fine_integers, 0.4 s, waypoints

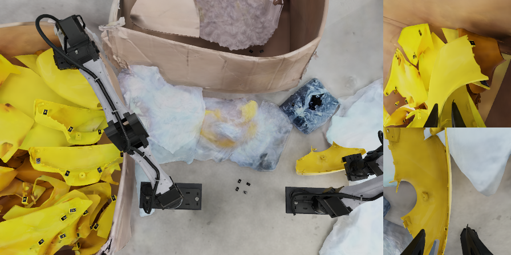R 138 -440 155, 0 1 -100, -97 -24 0, 49. L 431 639 503, 5 71 -70, 39 -66 -64, 14. Camera 58 195 1504, 17 1 -99, 3 -100 0
13784,-43951,15542,-24674,19385,135,4851,43100,63851,50287,-23167,-4437,-2606,1429

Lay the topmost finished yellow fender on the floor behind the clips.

13778,-43935,15527,-24679,19374,141,4964,42092,64256,53495,-23110,-4079,-3232,0
